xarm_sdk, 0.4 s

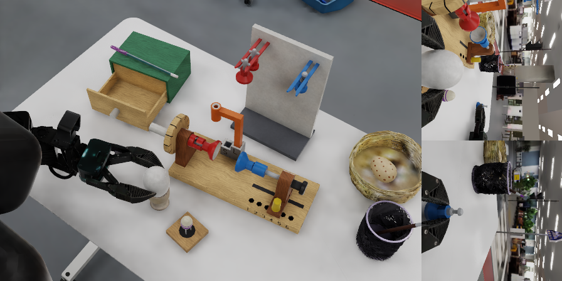R 361 -363 22, 91 -38 -14, -38 -92 0, 19. L 383 73 87, 34 -93 -14, -94 -34 0, 55. Camera 18 -325 967, 47 34 -81, 59 -81 0
right.set_servo_cartesian([360.8, -362.9, 21.7, -179.6, -82.1, -23.1])
right.set_gripper_position(170)
left.set_servo_cartesian([383.3, 73.4, 87.3, 178.4, -82.0, -68.3])
left.set_gripper_position(500)

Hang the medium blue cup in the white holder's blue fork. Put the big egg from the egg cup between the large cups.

right.set_servo_cartesian([360.7, -362.6, 24.3, -179.4, -82.1, -23.2])
right.set_gripper_position(0)
left.set_servo_cartesian([383.4, 73.9, 87.3, 178.1, -82.0, -68.2])
left.set_gripper_position(442)
